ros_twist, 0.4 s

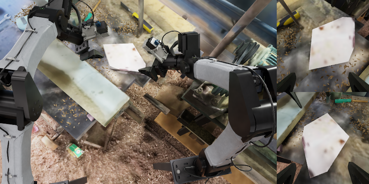R 414 -152 68, 44 69 -57, 84 -54 0, 92. L 494 16 87, 4 -70 -72, -99 5 -11, 91. Camera 57 1 729, 33 -14 -93, -17 -98 9

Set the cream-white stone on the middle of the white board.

right_twist: {linear: {x: -0.001, y: -0.007, z: -0.014}, angular: {x: 0.06, y: -0.06, z: -0.02}}
right_gripper: {position: 0.092}
left_twist: {linear: {x: 0.008, y: 0.005, z: -0.016}, angular: {x: 0.10, y: 0.05, z: -0.01}}
left_gripper: {position: 0.092}
